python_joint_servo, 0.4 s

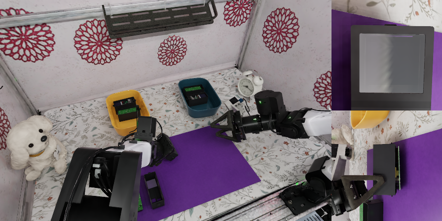R joints 24 70 27 15 -33 60, 272 -88 126, 46 78 -42, 0 -47 -88, 68. L joints -27 91 45 -6 20 -41, 304 89 45, 33 -55 -76, 2 -81 59, 40. Camera -80 239 651, 67 -25 -69, -36 -93 0
right.servo_j([0.412, 1.230, 0.464, 0.266, -0.582, 1.047])
right.gripper.move(0.068)
left.servo_j([-0.474, 1.586, 0.777, -0.111, 0.350, -0.716])
left.gripper.move(0.040)

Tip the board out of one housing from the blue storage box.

right.servo_j([0.413, 1.227, 0.460, 0.270, -0.581, 1.051])
left.servo_j([-0.703, 1.744, 1.134, -0.638, -0.127, -0.728])
left.gripper.move(0.000)
